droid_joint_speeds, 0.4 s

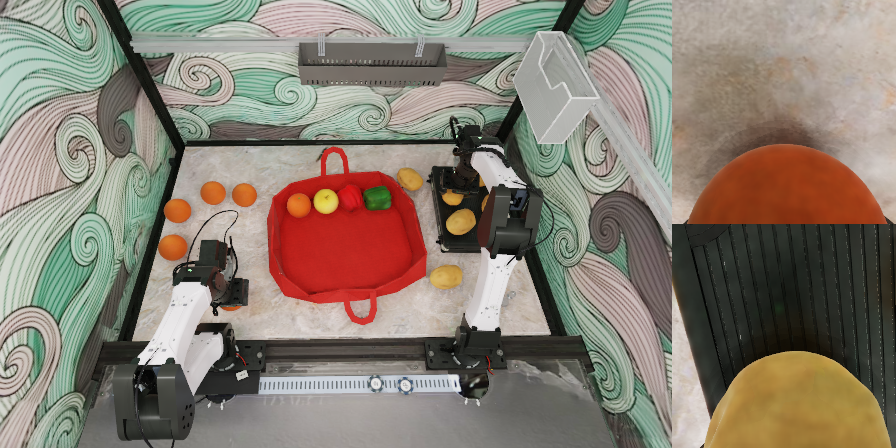R joints -4 123 105 -61 2 7, 458 -340 85, 18 -4 -98, -19 -98 1, 59. L joints -1 48 25 -53 -1 -2, 149 307 41, 23 1 -97, 3 -100 -1, 73. Camera -200 33 949, 54 -1 -84, -1 -100 1

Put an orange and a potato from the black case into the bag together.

[0.00, -0.01, 0.04, -0.04, 0.00, 0.00, 0.82, -0.02, -0.02, 0.08, -0.11, -0.02, -0.02, 0.67]
